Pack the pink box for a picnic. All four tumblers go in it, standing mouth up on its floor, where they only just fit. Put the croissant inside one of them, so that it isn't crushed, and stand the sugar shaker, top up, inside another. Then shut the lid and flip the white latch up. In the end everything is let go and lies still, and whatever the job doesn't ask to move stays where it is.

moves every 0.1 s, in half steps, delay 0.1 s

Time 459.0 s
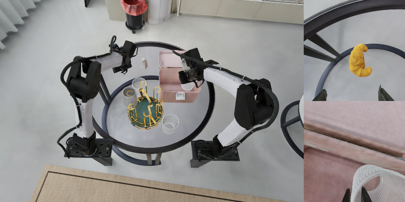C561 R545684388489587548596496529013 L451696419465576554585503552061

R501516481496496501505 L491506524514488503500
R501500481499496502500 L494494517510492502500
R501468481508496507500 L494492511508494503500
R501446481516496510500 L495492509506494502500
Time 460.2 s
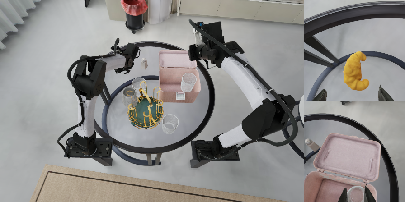C561 R549640398483566573597500522019 L450697422461573556582500557061

R498526516490504498500
R496542511488502498500
R495548507486500497500
R495548507485500499500
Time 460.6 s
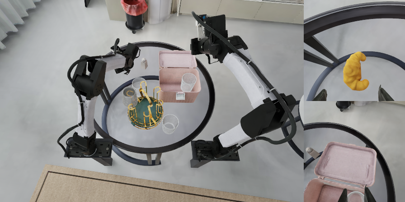C561 R549635400485564575598500520019 L451697422461573556582500557061

R495548507485500499500
R494546506485500499500
R494540504488500498500
R496524501494500500500
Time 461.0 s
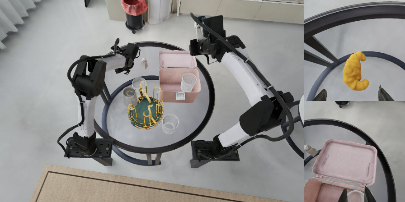C561 R549639401486567573598499520019 L451697422461573556582500557061

R496512499
R497508497
R497508497
R497508497
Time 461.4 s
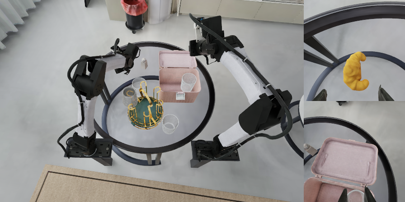C561 R549640401486568572598500519019 L451697422461573556582500557061

R499508497
R499508497
R499506497
hold
hold
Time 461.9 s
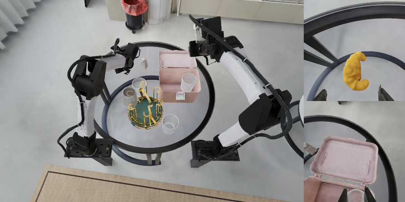C561 R549641401486569571598500519019 L451697422461573556582500557061

hold
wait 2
L499514502497496501500
L498526506496492501500
L491538512497490501500
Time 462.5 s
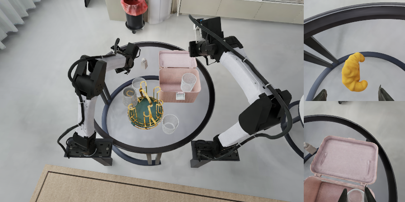C561 R549641401486569571598500519019 L451698423461573556582500557061

L484542515500490500500
L478552501497494503494
L473558488492498505494
L481530493494498504500
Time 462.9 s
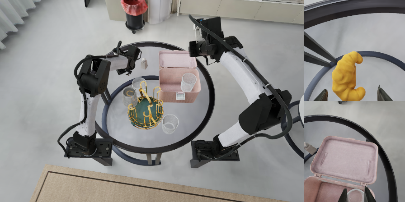C561 R549641401486569571598500519019 L451705425460573555581499559057

L489508500499498504500
L493500502
L493500502
L494500500
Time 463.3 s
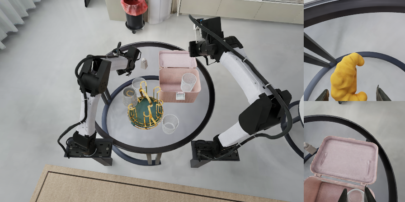C561 R549641401486569571598500519019 L451706426460573555580499560056

L492500499
L492502497
L492502497
L492502497
L492502497
L494502498
